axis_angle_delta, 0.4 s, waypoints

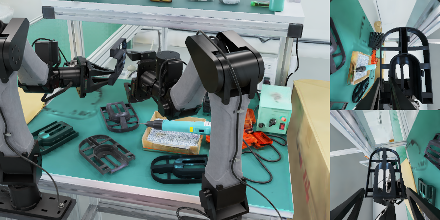R 342 75 220, 65 76 1, -10 10 -99, 91. L 359 142 185, 55 -82 -14, 9 -10 99, 22. Camera -602 -235 664, 84 19 -50, 22 -98 0

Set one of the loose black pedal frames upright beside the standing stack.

right position: 0.2 -0.2 0.1; rotation: 0.16 -0.60 -0.79 1.4; gripper: 9.2
left rotation: 0.82 -0.36 -0.44 0.3; gripper: 1.0
